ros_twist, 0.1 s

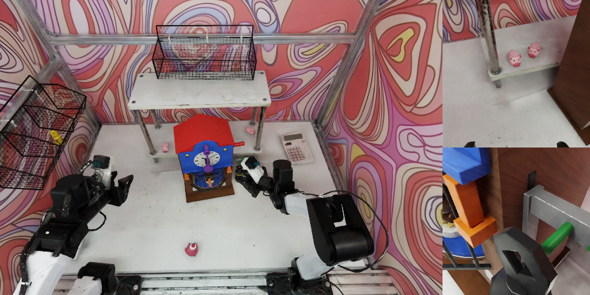R 348 -134 117, 54 77 -34, 82 -57 1, 28. L 264 248 256, 88 -24 -42, -26 -97 0, 50. Camera -123 -58 873, 63 -1 -78, -2 -100 -1

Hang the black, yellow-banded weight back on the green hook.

right_twist: {linear: {x: 0.008, y: 0.006, z: -0.003}, angular: {x: 0.00, y: 0.00, z: 0.00}}
right_gripper: {position: 0.000}
left_twist: {linear: {x: 0.000, y: 0.000, z: 0.000}, angular: {x: 0.00, y: 0.00, z: 0.00}}
left_gripper: {position: 0.050}
